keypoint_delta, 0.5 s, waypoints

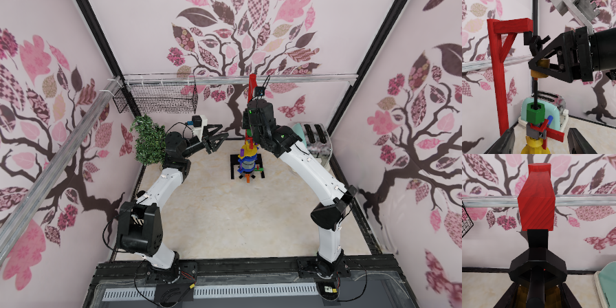R 85 444 594, -3 23 97, 100 3 2, 34. L -39 493 532, 88 -18 44, 45 1 -89, 48. Camera 894, -1 76 65, 100 1 0

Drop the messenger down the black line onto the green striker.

R500502510534505501466503499 L500500500502500496498500504
